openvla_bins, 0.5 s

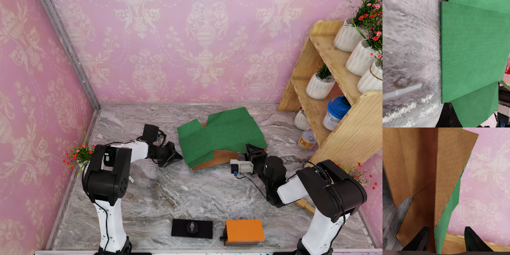R 238 96 952, -30 -57 76, -7 -78 -62, 46. L -48 132 995, 73 25 63, 62 -64 -46, 0. Camera 891, 0 -62 -78

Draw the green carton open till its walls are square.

123 123 137 128 127 127 125 128 128 128 128 127 127 0
